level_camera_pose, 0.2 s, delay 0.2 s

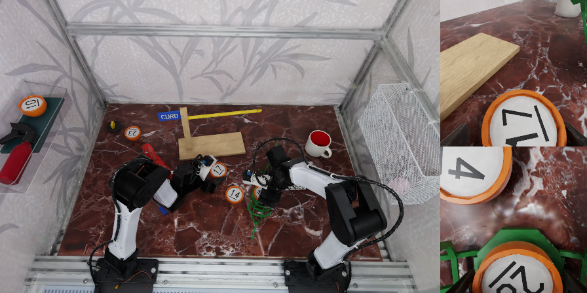R 170 916 414, -27 96 8, 33 1 95, 83. L -15 921 514, 69 36 62, 67 0 -74, 87. Camera 945, 1 82 57, 100 -1 0
R543729354473596508533501595083 L496730379569536562567500426087

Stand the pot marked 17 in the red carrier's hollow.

R542716354471595510532499595084 L498730378570534562566500425088
